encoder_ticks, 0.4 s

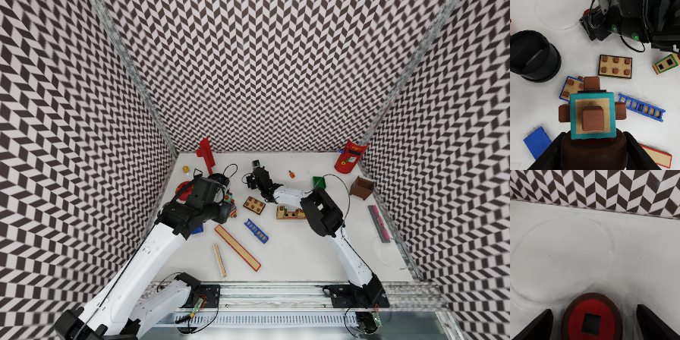R joints 39 145 104 11 18 11, 542 72 22, 82 28 -50, 32 -95 0, 79. L joints -24 62 60 -52 0 -1, 262 189 203, 53 -25 -81, -40 -92 3, 52. Camera -44 66 797, 63 1 -78, 0 -100 -1
2490,3699,3226,2170,2249,2169,79,1770,2751,2733,1457,2052,2036,52

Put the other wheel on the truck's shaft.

2489,3701,3221,2172,2232,2157,78,1770,2751,2733,1457,2052,2036,11
